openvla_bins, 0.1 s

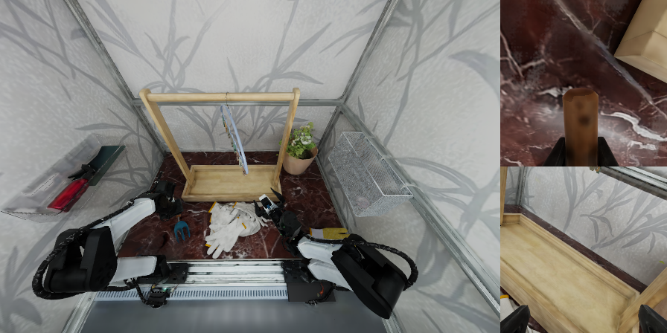R 65 142 697, -46 -64 61, 81 -59 -2, 92. L -381 238 770, -7 45 89, 90 -36 25, 23. Camera 798, 0 -63 -77

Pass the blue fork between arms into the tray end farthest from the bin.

124 129 125 131 127 125 255 134 124 125 126 134 126 0
